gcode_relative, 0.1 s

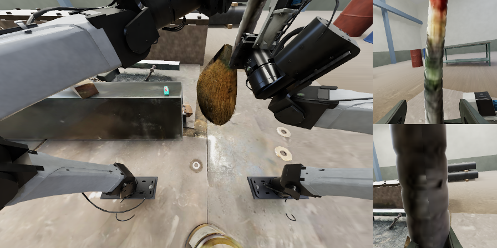R 325 -97 512, 97 5 23, 7 -99 -8, 26. L 283 -22 628, 38 -88 29, -90 -42 -10, 63. Camera -47 69 602, 60 0 -80, 0 -100 0

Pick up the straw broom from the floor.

T1 G91 G1 X0.0 Y0.1 Z-0.7 A-0.1 B0.0 C0.1 S0.0
T2 G91 G1 X0.2 Y-0.1 Z0.7 A0.0 B0.0 C0.0 S62.1
